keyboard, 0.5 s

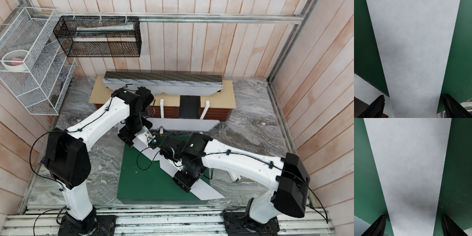R 56 764 253, 0 100 0, 64 0 77, 74. L -151 768 420, -1 100 -2, -63 -2 -77, 74. Camera 898, 1 83 56, 100 -1 0

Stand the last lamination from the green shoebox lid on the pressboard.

R> f2 s1 x1 L> d2 f2 w1 x1
